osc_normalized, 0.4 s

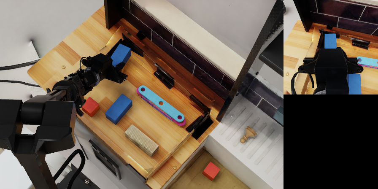R 305 159 56, 74 9 -66, 16 -99 4, 29. Camera 28 -152 857, 30 25 -92, 64 -77 0

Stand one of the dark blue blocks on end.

[-0.024, 0.044, 0.143, -0.208, 0.183, 0.134, 0.37]
